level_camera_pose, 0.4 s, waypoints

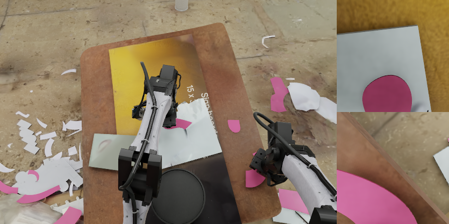R 311 803 312, 8 97 24, 84 6 -55, 46. L -1 779 492, 8 98 20, -4 -20 98, 48. Camera 1038, 0 83 56, 100 0 0
R578701328508597524584506445046 L500695373508598520496480598048

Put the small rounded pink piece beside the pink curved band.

R578699329508596527584508446043 L491685368516595525522471593049
